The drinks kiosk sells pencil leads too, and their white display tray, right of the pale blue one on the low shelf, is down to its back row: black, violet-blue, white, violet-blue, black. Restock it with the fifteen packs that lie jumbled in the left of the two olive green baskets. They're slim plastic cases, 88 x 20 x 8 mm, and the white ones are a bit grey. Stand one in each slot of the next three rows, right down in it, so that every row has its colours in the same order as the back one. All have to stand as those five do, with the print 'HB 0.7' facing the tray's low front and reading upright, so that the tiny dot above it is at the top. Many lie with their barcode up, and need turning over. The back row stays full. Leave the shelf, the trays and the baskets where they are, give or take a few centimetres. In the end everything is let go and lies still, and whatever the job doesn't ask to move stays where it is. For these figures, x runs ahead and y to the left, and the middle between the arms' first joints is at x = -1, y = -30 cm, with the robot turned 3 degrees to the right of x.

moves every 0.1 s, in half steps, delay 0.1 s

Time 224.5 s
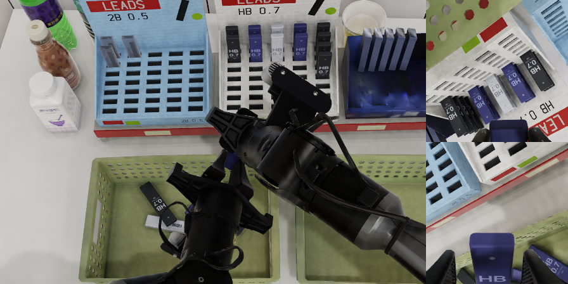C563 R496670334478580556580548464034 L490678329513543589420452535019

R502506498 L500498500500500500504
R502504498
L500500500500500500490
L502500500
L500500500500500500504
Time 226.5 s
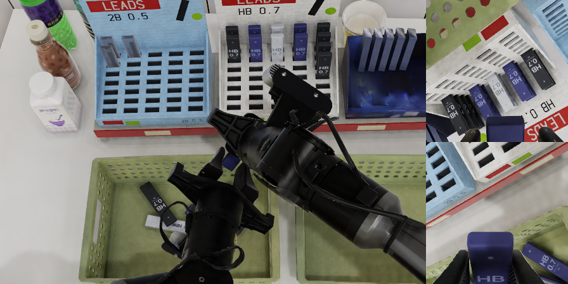C563 R497671333479581555580547462019 L490677329514543589420452536030

R498496502
R498496502
L498492480500502504500
L494482460503502506500
R507502507506500495490 L471482453492492497500
R516506514509500491490 L447490455483480488500
R524510522513502487490 L432506469472472483500
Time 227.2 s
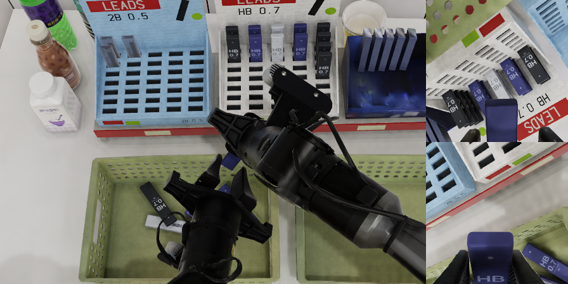C563 R497671334479581555580546462019 L488674324512544589419453534030

R529512527514502484490 L429518477468470481500
R529512529516502484490 L432524483468470479500
R529512529516502484490 L436524487467470477500
R527512529516500484490 L442522482467472477500
R527510527516500484490 L448522479467472475500
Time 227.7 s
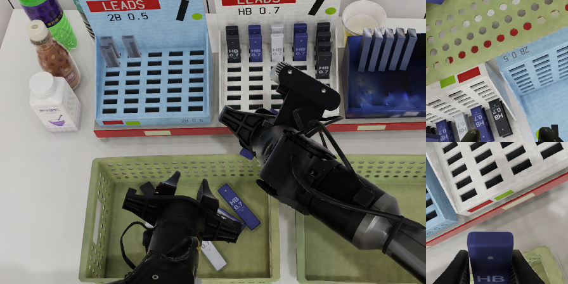C563 R503673338489577563585540465019 L475677320501561579407472523030

R525510528516500484490 L457518474469474471500
R525510526516498484490 L463514472469474469500
R523508526516498484490 L473510469470476467500
R523508526516496482490 L479508468470478465500
R521506524514496482490 L486504465472478463500
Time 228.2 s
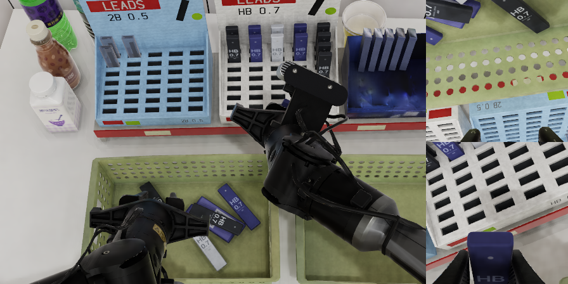C563 R509675343497571570589534469019 L465680315498577564401492507030

R521508524514496482490 L492500465474480461500
R518508522514494482490 L500494464475480458500
R516508520514494482490 L504490463475482458500
R514506519514492484490 L512484465477482456500
R514506519514492484490 L517480466479482454500
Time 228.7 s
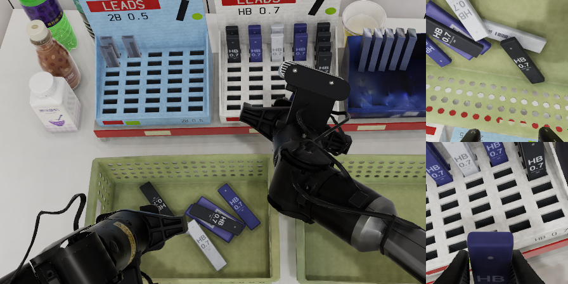C563 R513676348503564576594525475019 L461680308508587549402515489030

R512506519514492484490 L516482478480448444500
R512504517514492482490 L515488490477414436500
R510504515514490482490 L514490499475386430500
R507506513512490483490 L512492503474374428500
R505508514512488483490 L512492503472372427500
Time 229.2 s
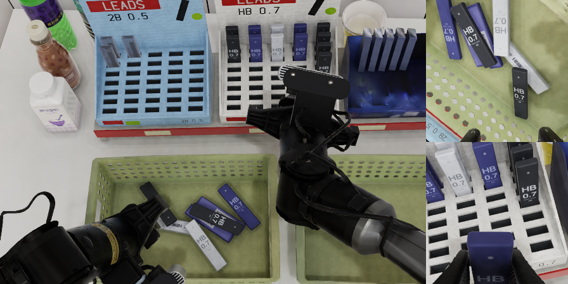C563 R516676351506556582597516482019 L462679304517589542430541442030

R505508512512488485490 L510492503472372429500
R503510512512488485490 L510494503472372429500
R501508512510488485490 L510494501472372429500
R500510518510486483490 L510494503472370429500
R498514522508486483490 L510496503472372429500
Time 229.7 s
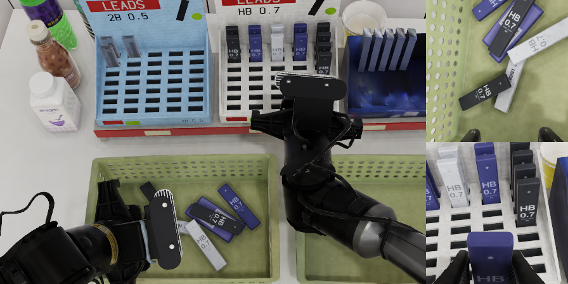C563 R517677354506549587599506490019 L462678304518589542524537410030

R499514526507490489490 L510496501475384436500
R499514524503494494490 L510496501480404446500
R500510520 L508496501485422455500
R498504518 L508496501490440465500
R498500516 L506496501488440465500
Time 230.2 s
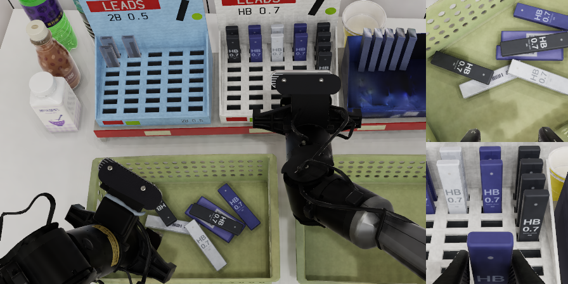C563 R517681358504547588600501495019 L462678304519589542586506449030

R498500516 L506496501488434461500
R498502518 L506496503486426459500
R497502514 L506498501488440465500
R497500508 L506498501494466479500
R494498505 L506498501499486488500
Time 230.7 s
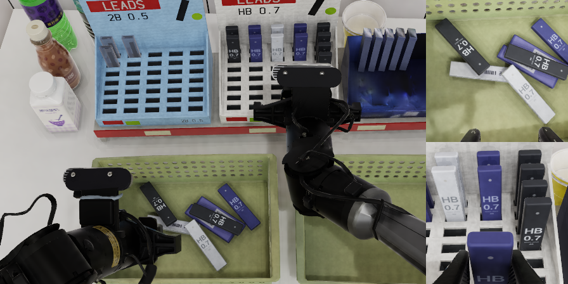C563 R518682361504547588600502494019 L462678304519589542598483492030

R494496503 L506498503501496494500
R496496502 L506498503
L506498501
L506496501
L506498501
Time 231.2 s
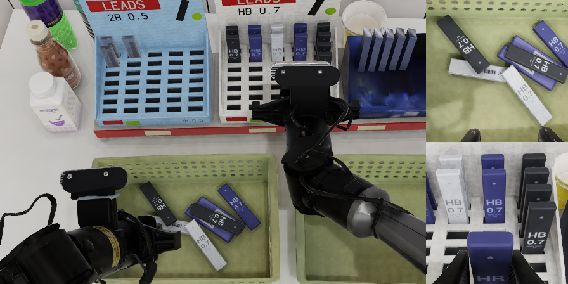C563 R517681362504546589600501495019 L462678304519589542598481495030

L504498502
L504498502
hold
hold
hold
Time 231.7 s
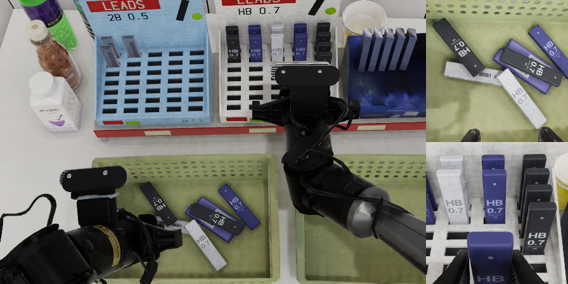C563 R517681362504546589600501495019 L463677305521588543598480495030

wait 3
R503502526 L510514503488492499500
R503502550500498498490 L523526504478484498500
R505502562 L531536507470476499500
R504504560 L533540509464472498500
R501504552 L531542509462470500500
R501504544 L529542507464470500500
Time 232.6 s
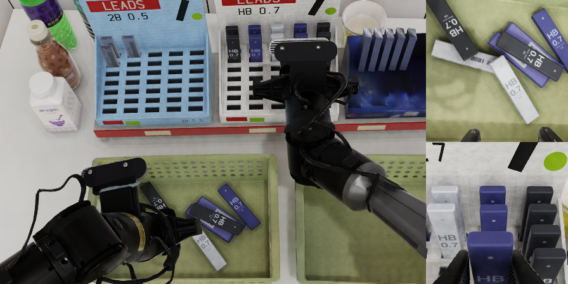C563 R518681372504545589600499496019 L468684306517593531597480509030

R500506534 L529544505464470500500
R499506526 L527544505464470500500
R498506516 L527544505462468502500
R499506510 L527544505462468502500
R498506504 L524542503466470502500
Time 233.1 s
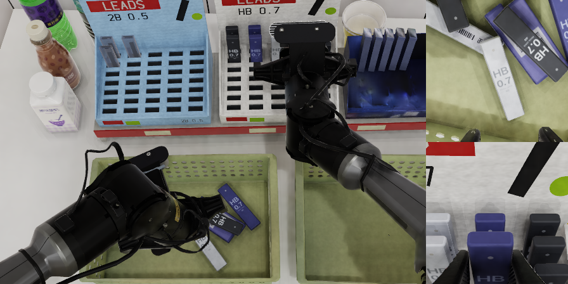C563 R518682379504545589600499496019 L475693308513598512593484533030

R498504502 L520538502470474501500
R498504500 L516530502474478501500
L508518501482486502500
L506514499484488502500
L506514499484488502500
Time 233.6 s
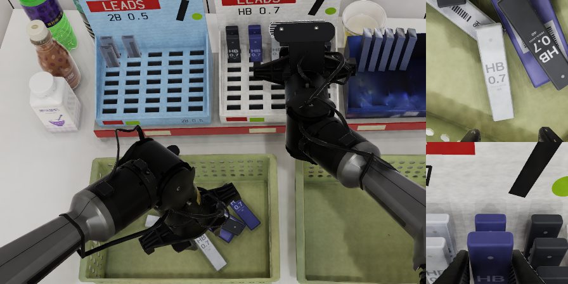C563 R518682380504545589600499496019 L479700309512599499587490548030

L506516499484488502500
R500502500 L506516499484488502500
L506514499486488501500
L506514499486488501500
L504508500488492501500
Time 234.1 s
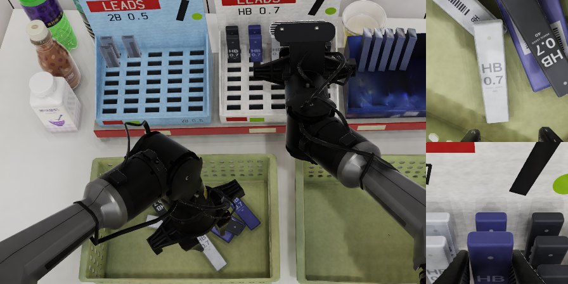C563 R518683380504546589600499496019 L480703309512599492584494555030

L500504498490494501500
L498500498494496501500
L498500496494498503500
L498500496494498503500
hold
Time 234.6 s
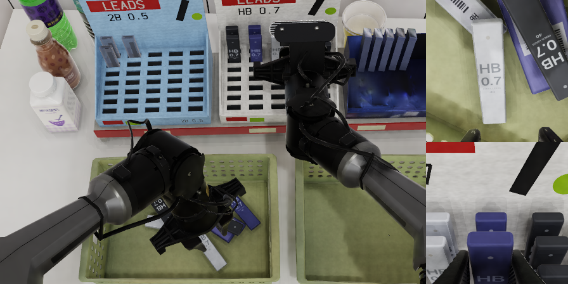C563 R518683380504546589600499496019 L481704309512599490582496557030

hold
hold
hold
hold
hold
